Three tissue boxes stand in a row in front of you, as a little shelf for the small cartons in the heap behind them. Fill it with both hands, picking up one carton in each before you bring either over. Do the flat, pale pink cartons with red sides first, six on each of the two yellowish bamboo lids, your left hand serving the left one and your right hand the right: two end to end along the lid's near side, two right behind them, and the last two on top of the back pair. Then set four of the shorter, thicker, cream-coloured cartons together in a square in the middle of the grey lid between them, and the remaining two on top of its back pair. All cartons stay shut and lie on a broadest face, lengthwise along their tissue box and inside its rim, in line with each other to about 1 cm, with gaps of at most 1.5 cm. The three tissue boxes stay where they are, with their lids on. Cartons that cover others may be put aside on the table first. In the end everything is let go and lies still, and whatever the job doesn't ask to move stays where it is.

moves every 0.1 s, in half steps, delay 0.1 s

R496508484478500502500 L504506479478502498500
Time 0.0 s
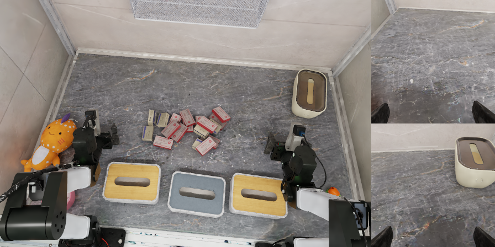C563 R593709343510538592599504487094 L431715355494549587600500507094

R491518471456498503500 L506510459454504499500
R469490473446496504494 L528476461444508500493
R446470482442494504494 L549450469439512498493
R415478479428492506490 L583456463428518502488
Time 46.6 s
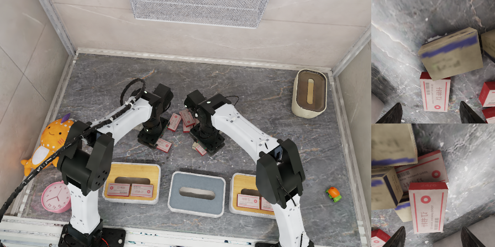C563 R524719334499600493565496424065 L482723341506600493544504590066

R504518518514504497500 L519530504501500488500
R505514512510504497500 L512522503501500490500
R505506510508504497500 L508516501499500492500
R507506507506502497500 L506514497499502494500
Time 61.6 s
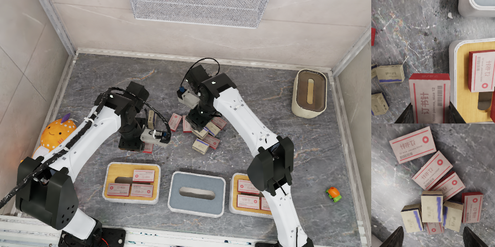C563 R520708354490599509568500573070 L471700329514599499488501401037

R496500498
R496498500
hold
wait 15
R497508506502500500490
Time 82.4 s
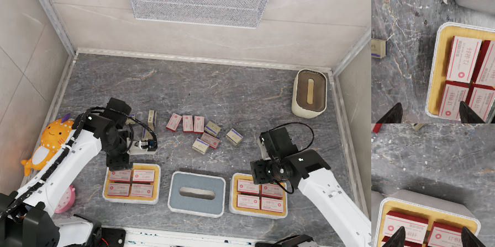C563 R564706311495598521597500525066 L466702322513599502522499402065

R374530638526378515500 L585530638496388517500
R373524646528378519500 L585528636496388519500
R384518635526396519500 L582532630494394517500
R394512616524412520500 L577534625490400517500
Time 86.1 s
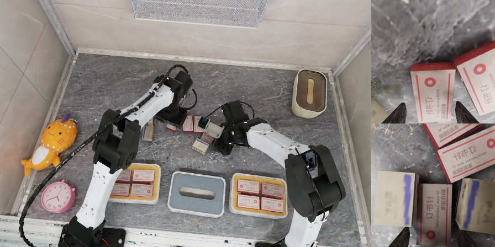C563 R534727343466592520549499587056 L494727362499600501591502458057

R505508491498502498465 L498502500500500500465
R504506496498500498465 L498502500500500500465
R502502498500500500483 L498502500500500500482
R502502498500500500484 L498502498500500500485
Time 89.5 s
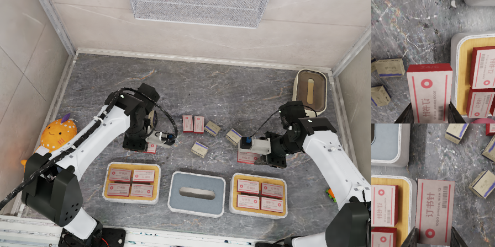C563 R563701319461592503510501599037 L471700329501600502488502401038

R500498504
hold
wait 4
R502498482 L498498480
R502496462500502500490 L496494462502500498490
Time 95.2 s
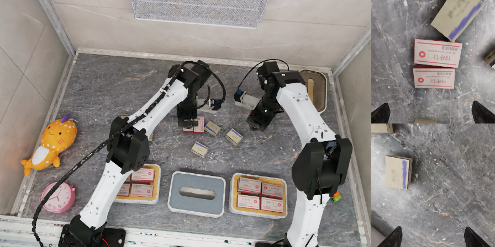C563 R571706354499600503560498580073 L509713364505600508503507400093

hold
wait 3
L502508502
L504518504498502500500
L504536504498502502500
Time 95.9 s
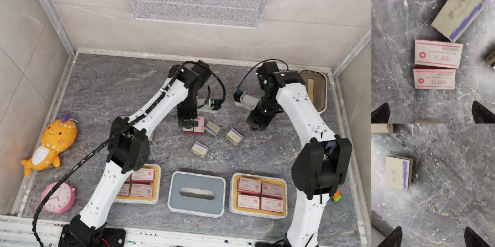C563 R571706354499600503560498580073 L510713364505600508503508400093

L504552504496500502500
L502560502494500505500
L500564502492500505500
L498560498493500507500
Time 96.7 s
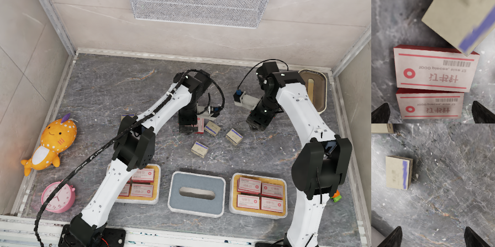C563 R571706354499600503560498580073 L509727363501600502503502400093

L500510500
L500510500
L500510498
L498510496
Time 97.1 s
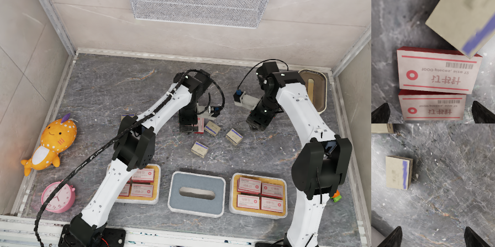C563 R571706354499600503560498580073 L510727364501600502503502400093

L500510496
L498510496498500502488
L500504498498500500488
L500502500498500500493
hold
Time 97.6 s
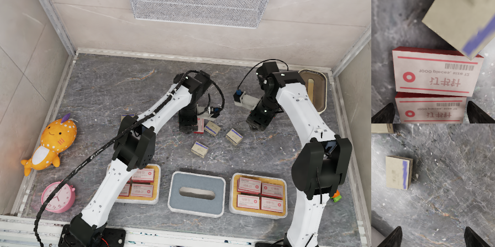C563 R571706354499600503560498580073 L509728363501600502503502400082

hold
L502494500
L502492500500500500470
L500494500500500500470
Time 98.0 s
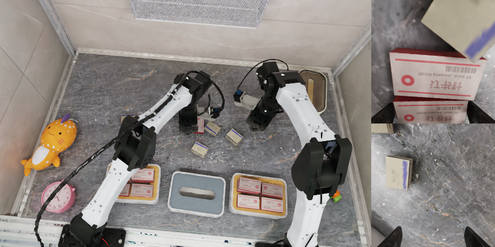C563 R571706354499600503560498580073 L510728364501600501503501400068

L498500498500500500485
L498502496500500500485
L500502496500500500485
hold
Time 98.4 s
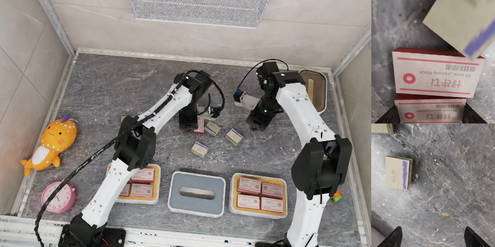C563 R571706354499600503560498580073 L510728364501600501503501400067

L500482498
L498464498504500498490
L493440491502496498490
L486414483502494498490
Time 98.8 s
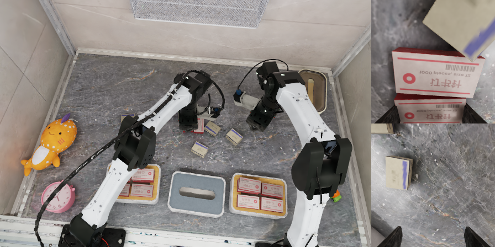C563 R571706354499600503560498580073 L509728363500600501503501400067

L480378480506462495490
L476346482511430491490
R472504503 L454358463511406491490
R442508506 L433392437506396495490
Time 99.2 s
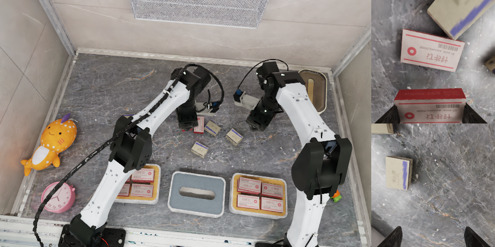C563 R570706354499600503560498580073 L506713359501600502527502404067

R401514510 L404432412500380498490
R374518511 L401450416504368498490
R366522508496504498500 L395458417508360497490
R372522505494508499500 L399458422514360497490
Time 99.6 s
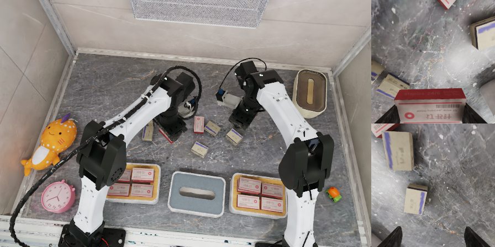C563 R550708357498600505556497583073 L488707339496600495576500435067

R396520503494510497500 L415458437518382496490
R419518498494510497500 L430460449517402494490
R463512492493510495500 L462468482515438494490
R497506488493510495500 L484478500512462497490
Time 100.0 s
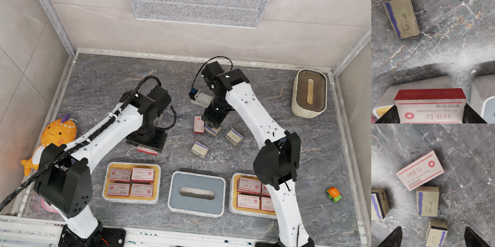C563 R531711359497600506557497582073 L475702327498600497598501481067

R515504488493508495500 L497486512510482497490
R517502494495506494500 L499490512508490499490
R516502496498504496500 L499490510506494499490
R516502496498504496500 L497490508506496499490
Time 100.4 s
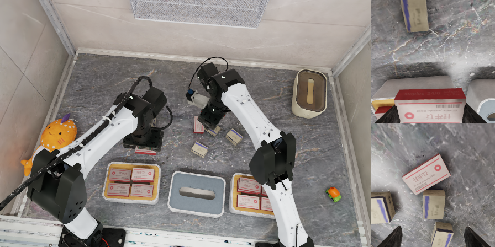C563 R531711358498600504558498581073 L475702328499600498599501488067

R512502499 L499490508506498499490
R512502499 L499490508
R510502499 L499490506
R508502499 L498490504
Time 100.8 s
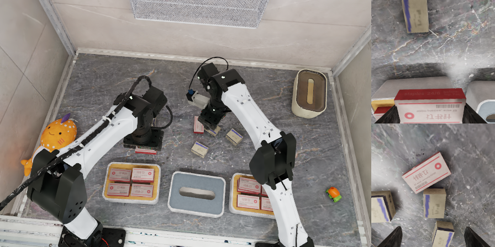C563 R532711357498600503559498581073 L475702328499600499599501489067

R506502499 L498492504
L498494504
L498496504
R498496500 L500498504
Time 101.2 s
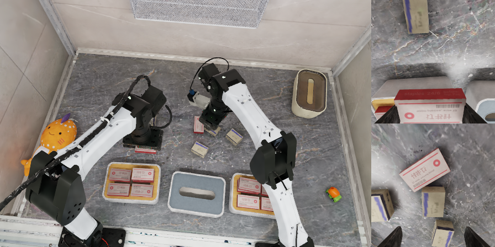C563 R533712357499600503560499580073 L475701328500600500599500489067

R498496500
R498496500
R498496500
hold
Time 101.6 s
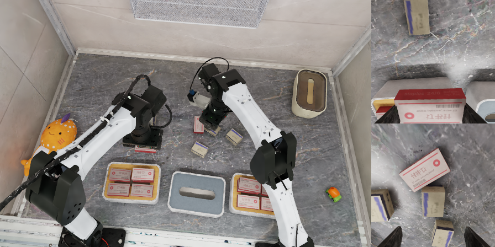C563 R533712357499600503560499580073 L475701329500600501599501489067

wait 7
R498508504500500500490
R497520508498500498490
R499538508498500498495
R499558506496500496500
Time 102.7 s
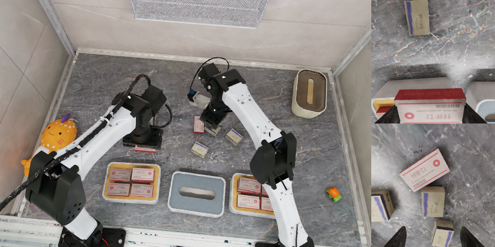C563 R533712358499600503560498580063 L475700329500600501599501489067

R500576502494500497500
R500578504494500497500
R498570504
R498562504
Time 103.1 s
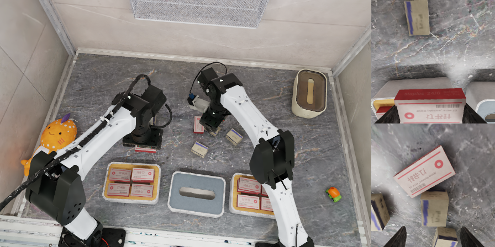C563 R533719357500600501560500580063 L475700329500600501599501489067

R500552502
R499538506
R495522511
R497518510
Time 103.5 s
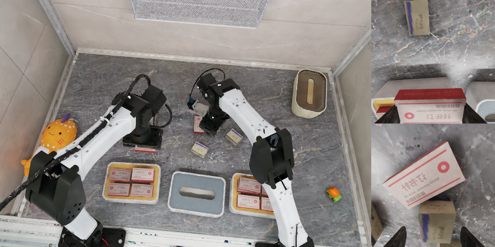C563 R533724356501600500560500580063 L475700329500600501599501489067

R498518504
R500518502
R500516502498500498486
R500514502498500500486
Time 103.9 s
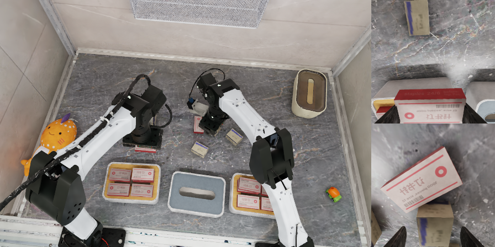C563 R533725357500600500559500580057 L475700329500600501599501489067

R500514502500500500493
R500514502
R500514500
R502510500
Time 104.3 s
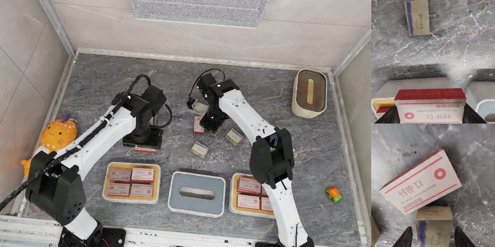C563 R533725357500600501560499580050 L475701329500600501599501489067

R502508498498500498470
R502508498498500498470
R502504498498500498484
R502504498498500498485
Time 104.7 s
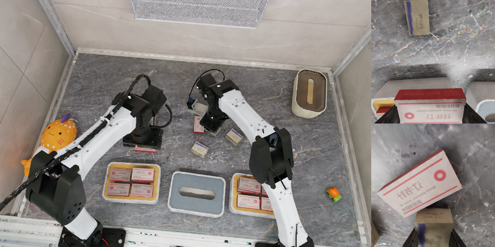C563 R533726357500600501560499580035 L475701329500600501599501489067

R502504498498500498485
R502486496
R502466496
R501440494502504502490
R499414494506508503490
R508416463507522505490
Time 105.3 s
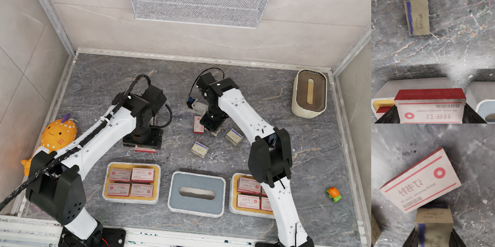C563 R533724357502600498560500580035 L475701329500600501599501489067

R517414436511532507490
R530426400509542507490
R529434396515548506490
R515456418517542508490
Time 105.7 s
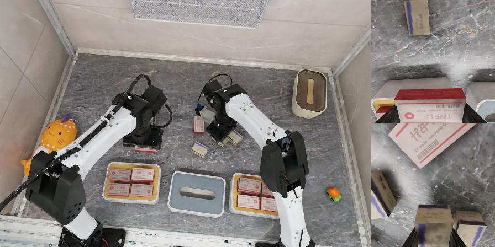C563 R541719340504600493573502568035 L475701329500600501599501489067

R507478433517536508490
R493482471517524508490
R487478495515514508490
R480468516517506510490
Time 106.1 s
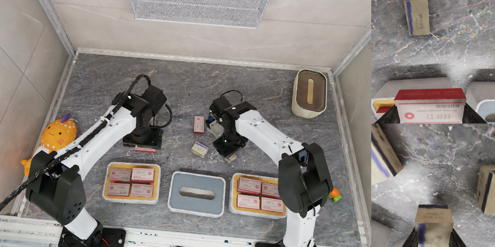C563 R544721330504600493582500557035 L475701329500600501599501489067

R481466514515504508490
R485464510513502509490
R486464505513500507490
R486468505511500507490
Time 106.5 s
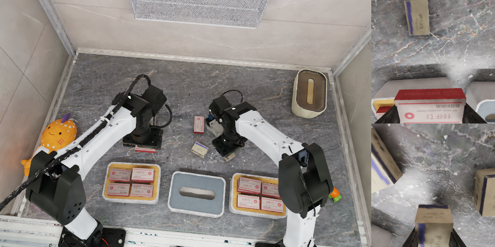C563 R543719331503600497583500556035 L475701329500600501599501489067

R490476503507500505490
R496492500
hold
R502504500
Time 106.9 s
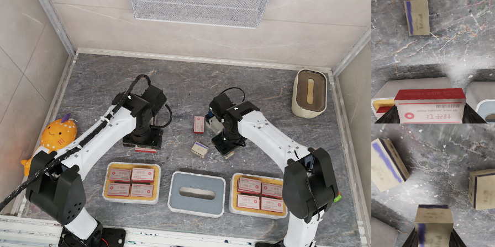C563 R542716332500600500583500556035 L475701329499600501599501489067

R502504498
R502504500
R502504500
R502504498
R502504498
hold
R502504500
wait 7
R500512500
R498520500
R498532500
R498540502
R498544502
R496542504
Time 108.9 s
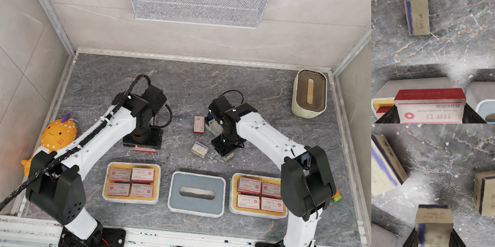C563 R542721331501600498583500556035 L475701329499600501599501489067

R497532506
R497522508
R497514508
R497512506
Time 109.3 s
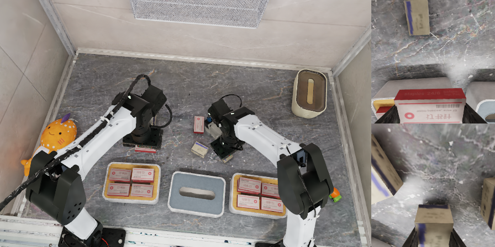C563 R542724331501600499583500556035 L475701329499600501599501489067

R498510504
R500510502
R500508500500500500514
R500508500500500500514
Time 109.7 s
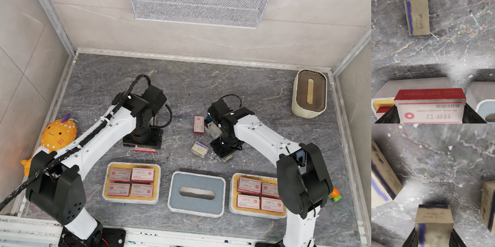C563 R542725332501600500583500556037 L475701329499600501599501489067

R500508500500500500512
R500506500
R500504500
hold
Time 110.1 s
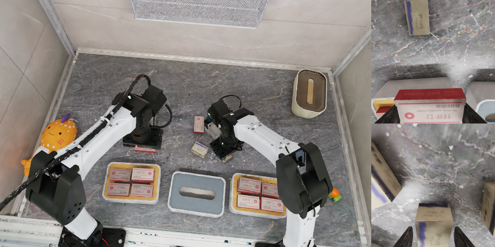C563 R542725332501600499583500556049 L475701329499600501599501489067

R502476496
R505452489498500498500
R491426509502512502500
R476398535509524505500
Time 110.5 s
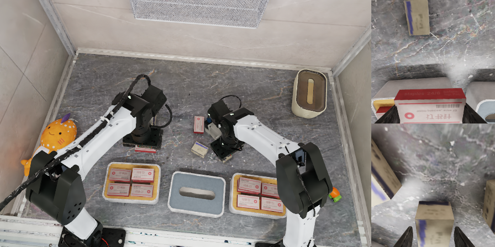C563 R542724331502600497583500555049 L475701329499600501599501489067

R446410578519550510526
R428442598519572512526
R422488597513584507513
R425512588508590503500
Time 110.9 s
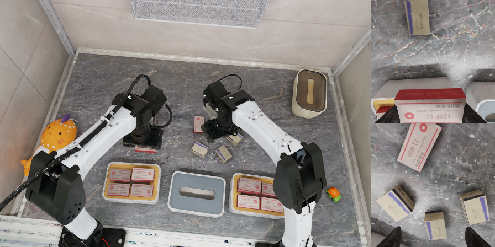C563 R531712348495599510595502531074 L475701329499600501599501489067

R434504579510578503500
R444488578514566503500
R471478549512544499500
R494480521508528497500
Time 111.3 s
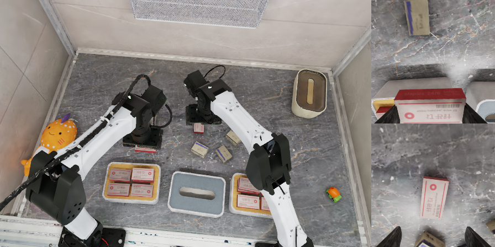C563 R519715362494598518600506499074 L475701329499600501599501489067

R511488493499516492500
R511490493501508494500
R506488497503506494500
R504488502506504495500
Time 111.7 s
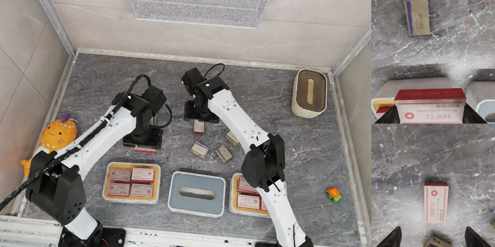C563 R520715361497599516600504493074 L475701329499600501599501489068

R502484502506502497500
R500484502
R498486502
R498486502
